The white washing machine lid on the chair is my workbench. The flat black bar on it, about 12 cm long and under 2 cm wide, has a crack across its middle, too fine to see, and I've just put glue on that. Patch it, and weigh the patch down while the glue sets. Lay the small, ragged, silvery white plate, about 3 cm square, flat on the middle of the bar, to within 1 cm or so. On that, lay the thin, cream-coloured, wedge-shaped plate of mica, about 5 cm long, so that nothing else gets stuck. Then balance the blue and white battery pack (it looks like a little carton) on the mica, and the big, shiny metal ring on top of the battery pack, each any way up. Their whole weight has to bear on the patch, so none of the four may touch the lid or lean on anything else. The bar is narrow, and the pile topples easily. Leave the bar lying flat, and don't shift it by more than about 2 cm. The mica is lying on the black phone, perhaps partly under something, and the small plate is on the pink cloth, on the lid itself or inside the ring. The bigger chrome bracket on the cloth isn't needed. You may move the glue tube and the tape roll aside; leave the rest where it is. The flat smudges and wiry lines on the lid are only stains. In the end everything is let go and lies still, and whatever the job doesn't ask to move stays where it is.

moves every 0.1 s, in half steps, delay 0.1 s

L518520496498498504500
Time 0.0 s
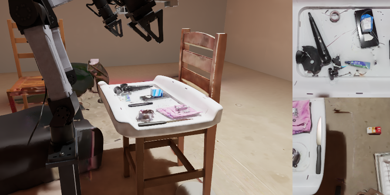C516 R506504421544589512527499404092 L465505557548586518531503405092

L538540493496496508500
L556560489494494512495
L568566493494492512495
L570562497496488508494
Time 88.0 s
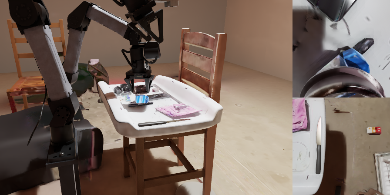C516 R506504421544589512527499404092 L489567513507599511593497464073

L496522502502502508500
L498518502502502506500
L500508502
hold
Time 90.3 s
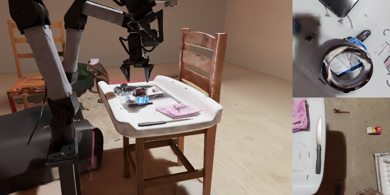C516 R506504421544589512527499404092 L486553514507599511593498462092

L452478503502500508500
L466490502502500508500
L472492500
L474492500
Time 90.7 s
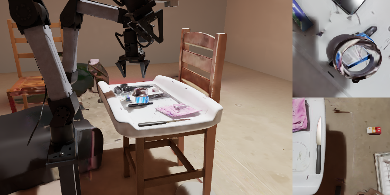C516 R506504421544589512527499404092 L482550514506599511593498463092

L476490500
L480488500
L486488500
L492492500
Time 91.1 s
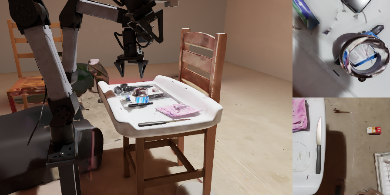C516 R506504421544589512527499404092 L480549515504599512593501463092

hold
hold
hold
hold
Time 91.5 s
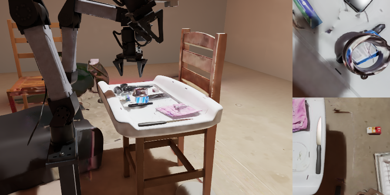C516 R506504421544589512527499404092 L479548515504599512593501463092

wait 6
L528506504498490496495
L554510509496482494495
L582516513494474492492
L606518513494468488492
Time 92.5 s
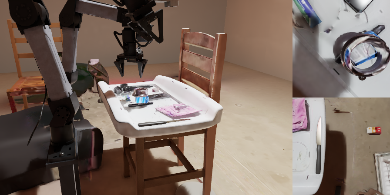C516 R506504421544589512527499404092 L481549514503599512594501466086

L610516517492466484492
L612514516490464482492
L614512516490464482492
L616514516488464482492
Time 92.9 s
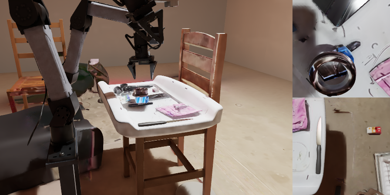C516 R506504421544589512527499404092 L495552516506599512598497481075

L586514511490472486492
L582518513488472488492
L588518511488470486492
L604520513486466484492
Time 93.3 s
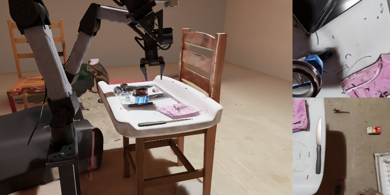C516 R506504421544589512527499404092 L507554517510599511599491495063

L598540515486468488492
L592554515488470490492
L566544511490478492492
L558556509490486492492
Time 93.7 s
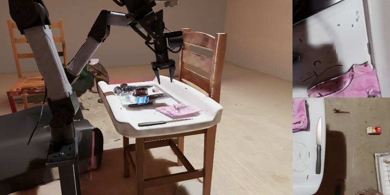C516 R506504421544589512527499404092 L519559518512599510599487509051

L554564507492492492492
L552556507492494492492
L548570509492496494492
L548574509492496492492
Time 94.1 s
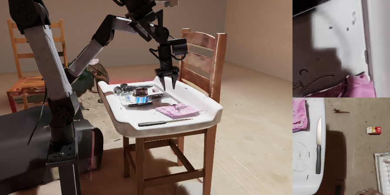C516 R506504421544589512527499404092 L523568518511599510598487512038

L546570507492498490492
L536572506494498494492
L526572504494498496492
L524568502494498496492
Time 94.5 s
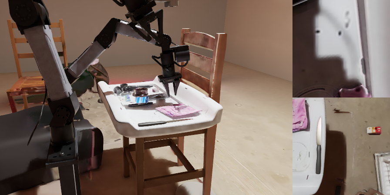C516 R506504421544589512527499404092 L526574518514599510598485513028

L520556498494498496492
L522544492494498496492
L520534486494498496492
L518530486494498498493
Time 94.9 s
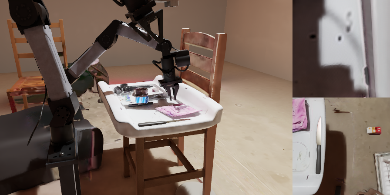C516 R506504421544589512527499404092 L527579517515598510598484514016

L516528482494498498494
L516528476494500500495
L518524472
L518522472
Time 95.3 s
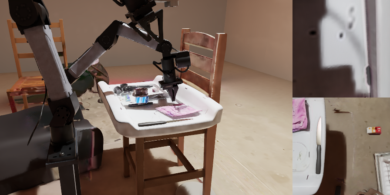C516 R506504421544589512527499404092 L527580516514599509598484515005

L516518478
L516516486
L516516490
L516516490
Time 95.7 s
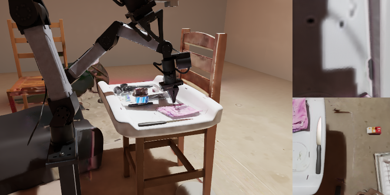C516 R506504421544589512527499404092 L528581514514599509598484515004

L512512500
L508510508
L500494512
L496478512
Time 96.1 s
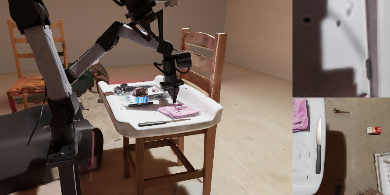C516 R506504421544589512527499404092 L528581514515598509598484515004

L488452508496502498516
L482426508496502498516
L476398506496502498534
L472378504496502496526
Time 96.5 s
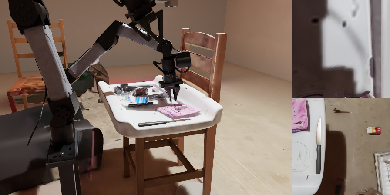C516 R506504421544589512527499404092 L526578514513599509598486515025

L470368500496502494539
L466366496496502494526
L468384496496502496535
L470404496496502498523
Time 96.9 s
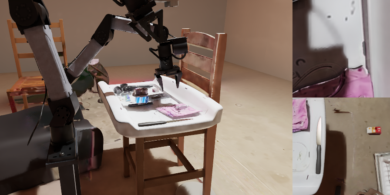C516 R506504421544589512527499404092 L523563514514599509598484515075

L476436496496502500512
L482458496
L490466496
L496466494496502494500
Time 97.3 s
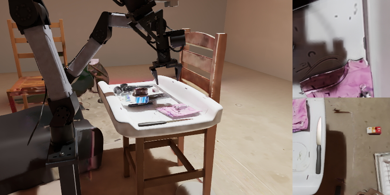C516 R506504421544589512527499404092 L520557515512599509598486515092

L500466494494502494500
L500468494494502494500
L500468496496502494500
L500474498498502494500
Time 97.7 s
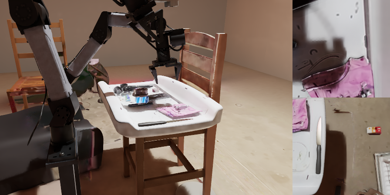C516 R506504421544589512527499404092 L520555514513599508598486515092

L502484500
hold
L502506500
L500508500
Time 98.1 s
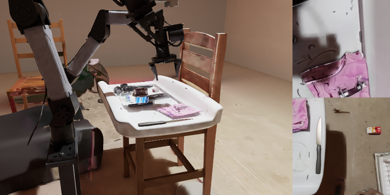C516 R506504421544589512527499404092 L520552514516598507597483515092

L500508500
L500508500
L500508500
L500508500
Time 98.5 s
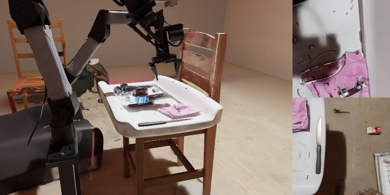C516 R506504421544589512527499404092 L520552514516598507597483515092

L500508500
L500508502
L500508502
L500508500
